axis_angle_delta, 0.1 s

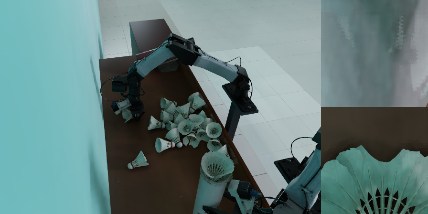R 483 -357 23, 7 2 -100, 18 -98 -1, 74. L 346 248 250, 74 -67 -7, -67 -74 2, 66. Camera 552 524 875, -17 -72 -68, -97 23 0

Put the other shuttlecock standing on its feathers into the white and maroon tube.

right position: 1.3 0.6 0.1; rotation: -0.44 0.75 -0.49 0.9; gripper: 7.3
left position: 0.0 0.0 0.0; gripper: 5.9
